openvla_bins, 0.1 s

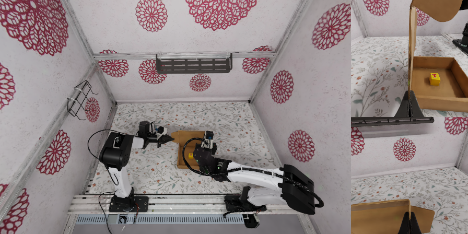R 159 103 776, 13 -67 73, 99 13 -6, 2. L -20 136 897, 99 6 10, 1 80 -60, 2. Camera 891, -2 -63 -78

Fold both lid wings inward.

128 128 128 128 127 124 0 128 128 128 128 128 128 0
